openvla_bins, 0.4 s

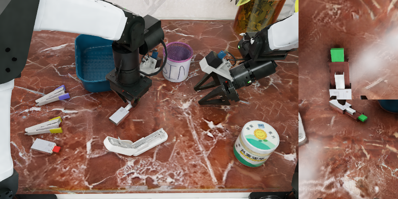R 143 -15 702, -85 41 33, -11 -75 65, 50. L -50 3 684, 1 62 78, 77 50 -40, 24. Camera 571, 2 -65 -76

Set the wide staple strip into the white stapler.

128 128 128 129 128 128 135 129 126 129 125 126 130 41
